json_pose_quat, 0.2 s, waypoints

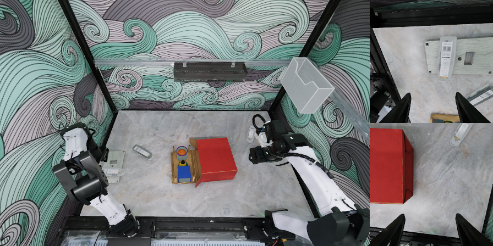R 259 -269 201, 34 5 -94, 14 -99 0, 76. L 238 472 135, -13 -4 -99, 99 -1 -13, 66. Camera -122 68 884, 65 1 -76, 1 -100 0
{"right": {"position": [0.259, -0.269, 0.201], "rotation": [0.014, -0.983, -0.067, -0.173], "gripper": 0.076}, "left": {"position": [0.238, 0.472, 0.135], "rotation": [0.031, -0.709, -0.701, 0.062], "gripper": 0.066}}

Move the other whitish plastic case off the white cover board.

{"right": {"gripper": 0.077}, "left": {"position": [0.259, 0.478, 0.113], "rotation": [-0.002, -0.712, -0.702, -0.002]}}
